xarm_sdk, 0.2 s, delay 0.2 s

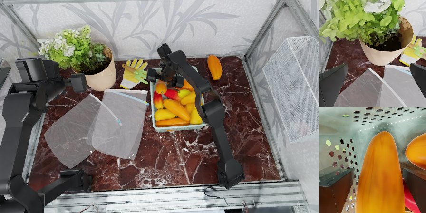R 466 -46 46, 9 29 -95, -12 -94 -30, 68. L 353 312 285, 76 2 -65, 3 -100 1, 86. Camera -40 -22 834, 43 -1 -90, -4 -100 0
right.set_servo_cartesian([465.7, -46.3, 46.4, -162.3, -2.9, -8.4])
right.set_gripper_position(677)
left.set_servo_cartesian([353.0, 311.7, 285.2, 179.1, -49.7, 2.7])
left.set_gripper_position(850)

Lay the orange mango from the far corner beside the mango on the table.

right.set_servo_cartesian([465.9, -45.2, 41.5, -162.4, -2.6, -8.4])
right.set_gripper_position(492)
